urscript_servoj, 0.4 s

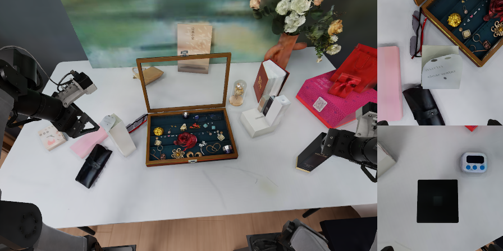R joints -41 60 66 -63 -7 -12, 211 -430 225, 50 -24 -83, -45 -89 -1, 84. L joints 11 94 105 -84 25 53, 342 280 262, 33 -35 -88, -71 -71 2, 85. Camera -13 0 696, 58 -3 -82, -7 -100 -2
servoj([-0.7184, 1.0399, 1.1541, -1.0994, -0.1292, -0.2036]) # right
rq_move(23) # right
servoj([0.2004, 1.6406, 1.8363, -1.4682, 0.4380, 0.9226]) # left
rq_move(19) # left

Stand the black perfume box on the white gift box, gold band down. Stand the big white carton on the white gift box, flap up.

servoj([-0.6858, 1.0671, 1.0695, -0.9864, -0.1071, -0.1787]) # right
rq_move(19) # right
servoj([0.1483, 1.6296, 1.6923, -1.3178, 0.4234, 0.8682]) # left
rq_move(16) # left
